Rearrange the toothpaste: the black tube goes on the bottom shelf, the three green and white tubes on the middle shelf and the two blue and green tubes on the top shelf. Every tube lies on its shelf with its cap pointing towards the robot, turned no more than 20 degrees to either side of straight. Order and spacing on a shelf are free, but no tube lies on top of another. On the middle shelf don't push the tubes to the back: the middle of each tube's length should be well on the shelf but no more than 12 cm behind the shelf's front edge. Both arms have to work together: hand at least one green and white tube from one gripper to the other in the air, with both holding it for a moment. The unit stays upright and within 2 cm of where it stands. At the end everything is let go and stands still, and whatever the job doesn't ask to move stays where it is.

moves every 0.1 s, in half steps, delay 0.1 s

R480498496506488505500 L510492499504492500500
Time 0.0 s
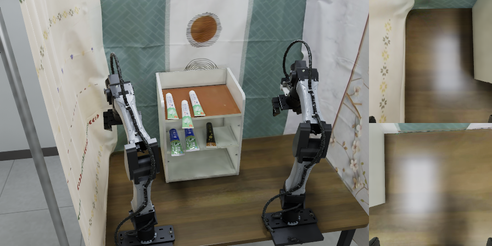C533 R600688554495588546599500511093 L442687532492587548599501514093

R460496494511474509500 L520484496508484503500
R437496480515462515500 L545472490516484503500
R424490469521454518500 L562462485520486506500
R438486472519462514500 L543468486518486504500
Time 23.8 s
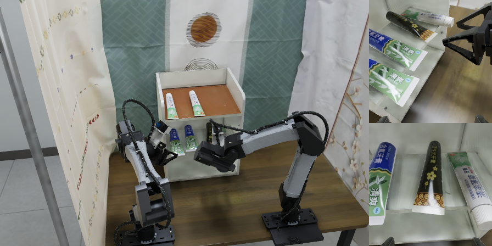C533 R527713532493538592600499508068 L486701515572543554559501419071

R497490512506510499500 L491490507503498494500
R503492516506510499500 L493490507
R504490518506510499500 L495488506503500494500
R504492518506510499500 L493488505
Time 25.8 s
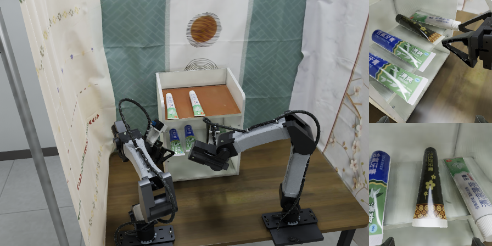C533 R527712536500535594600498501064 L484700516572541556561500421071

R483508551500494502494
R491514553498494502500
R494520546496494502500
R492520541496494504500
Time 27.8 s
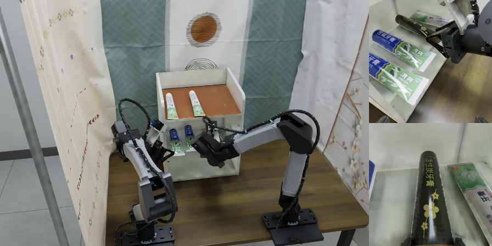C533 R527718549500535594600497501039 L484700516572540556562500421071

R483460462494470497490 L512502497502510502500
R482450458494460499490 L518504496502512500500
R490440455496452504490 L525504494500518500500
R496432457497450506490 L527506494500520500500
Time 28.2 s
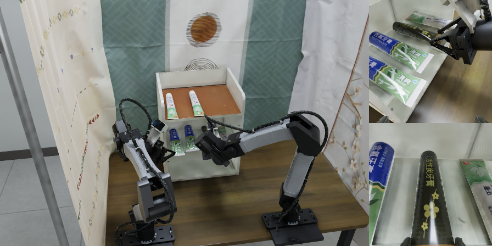C533 R526716543485542590598493519039 L486700516574540554558501419071

R504434460497448508490 L529508494500520500500
R509438465499446508490 L529506493500520500500
R515446467499446510490 L531504491502520498500
R519450470501446510490 L529506491502520498500
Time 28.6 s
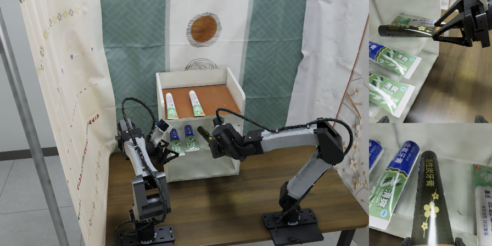C533 R531709537460545580589497546039 L490700515579541545549501413071

R515456463503444510490 L529508493500520498500
R514462459503442510490 L531508491500522498500
R512468451503442510490 L531508491500522498517
R511470447503442510490 L531508491500522498517
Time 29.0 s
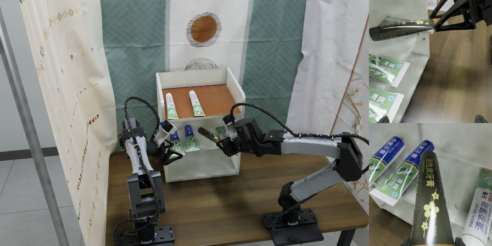C533 R536706533443544569577500564039 L494701514583541538542501409079

R507474440505440510490 L529508489500522496509
R508478436505440512490 L529508489500522496500
R508480430507440513490 L531506489500522496500
R509482426509440513490 L533506487502522496500
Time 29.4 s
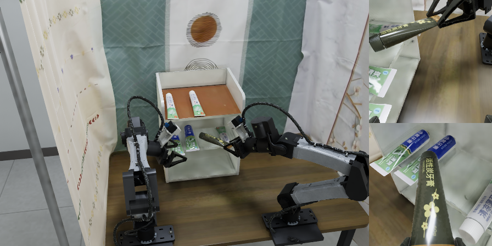C533 R541706526427543553560503580039 L498702512586541530533501405087

R506482428509442515490 L531506487502522496500
R506482432509446515490 L529506487500520496500
R503484438511454513490 L527508488498520496500
R503486442511458513490 L525508486498518496500
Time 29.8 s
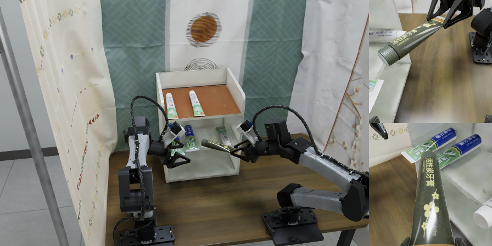C533 R545707519416539537542504591039 L502702511589540522523502403087

R501484448511464513490 L521506488498516496500
R500482458511470511490 L519504488500514496500
R496482459509472511490 L517504489498512496500
R497482464509474511490 L517504489498512496500
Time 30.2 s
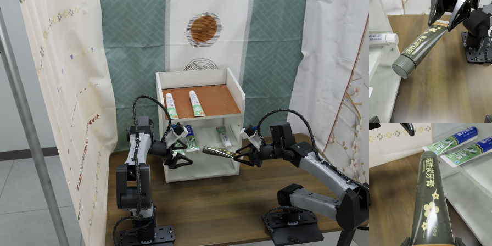C533 R546708513410536526529504595039 L504703510590540517518502402087

R499482466509476511490 L517504489498512496500
R499484466511476511490 L517504487498512496500
R497484466511474511490 L517504487498512498500
R499486466511474511490 L517504487498512498500
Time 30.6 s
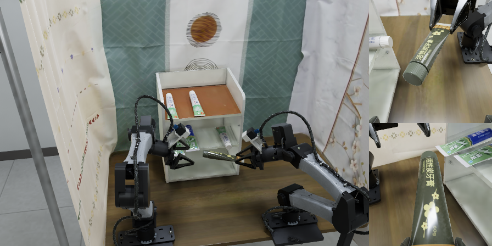C533 R546710510408534519521504598039 L506703509591540514514501401087

R499486466511474511490 L519504486498512498500
R497488464509474511490 L519504486498512496500
R497490466509474511490 L520506484498514496500
R499490470507476509490 L520508484496514498500
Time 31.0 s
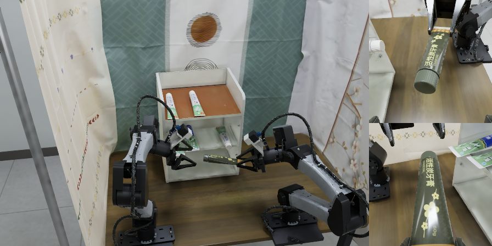C533 R547711507405531510511502599039 L509704508591540508508501400087

R498490476507480509490 L518508481494512497500
R498492480505482508490 L518508481496512498500
R498494480503482508490 L516508481496512498500
R498496482501482508490 L518508479496512498500
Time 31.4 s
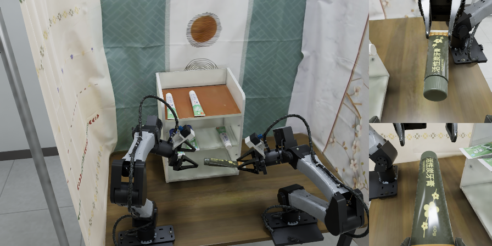C533 R547711505404529505505501600039 L511704506592540504504502400087

R497492484501486508490 L514508483494508497500
R497490486501488506490 L509510487494506497500
R497486488503492506490 L505510490494504497500
R497484490503494506490 L505510490494504497500
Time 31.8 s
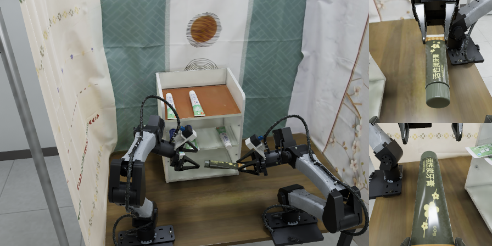C533 R547712504404528501502501600039 L512704505592540502502502400087

R497484492503494506490 L505510490494504497500
R497484492503494506490 L505510490492504497500
R497484492504496504490 L503510490494502499500
R498486496504496504490 L503506494
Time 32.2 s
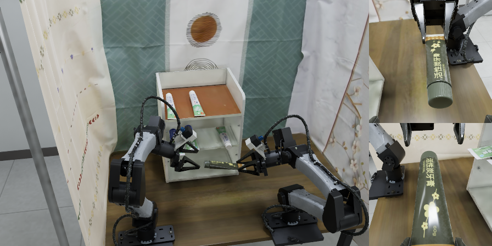C533 R547712503404527500500501600039 L512705505592539501501501400087

R498488498 L500504496
R498490500
R500494500
R500494502
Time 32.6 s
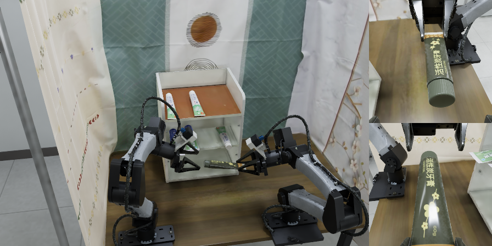C533 R547711503403526499499500600039 L512705504592539500500500400087

R500496502
R500496500
R500496502
hold
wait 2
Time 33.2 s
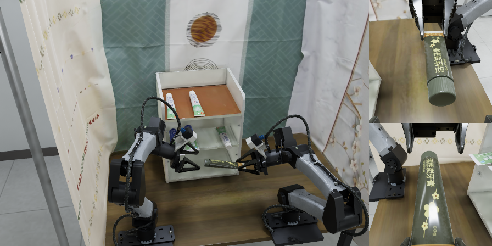C533 R547710503403526499499499600038 L512705504592539500500500400087

hold
R487496513500510498490 L516502503498496502500
R474490524500518500490 L533504509496492502500
R466492521500518500490 L540504504498494504500
R466500521498520500490 L537504507500494504500
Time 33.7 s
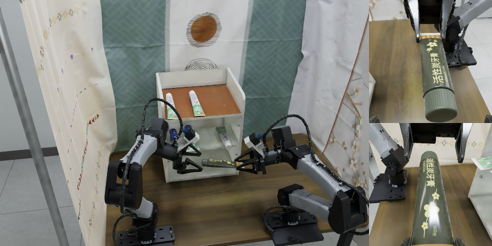C533 R543708502403525498498498600038 L516706501592539497498497400087

R470510517496516498490 L527504512502494504500
R475512512496512498490 L521508514502494504500
R484512517498512498490 L511504517504494504467
R492514519498512498490 L506502519506494505467
